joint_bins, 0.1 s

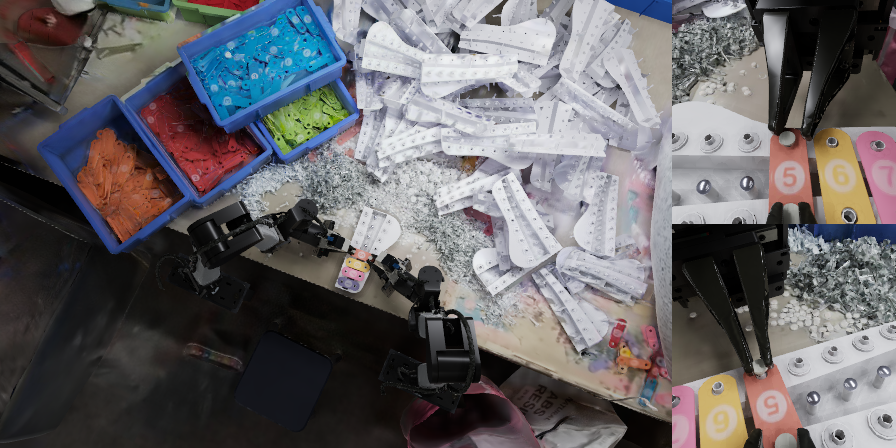R joints 25 101 14 57 -47 -19, 230 -68 48, 24 91 -33, 96 -27 -6, 18. L joints -35 110 28 51 47 27, 231 -4 45, 6 -94 -34, -100 -4 -7, 9. Camera 51 -40 1408, 16 7 -98, 41 -91 0

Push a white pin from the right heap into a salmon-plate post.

128 128 128 128 128 128 52 128 128 128 128 128 128 12
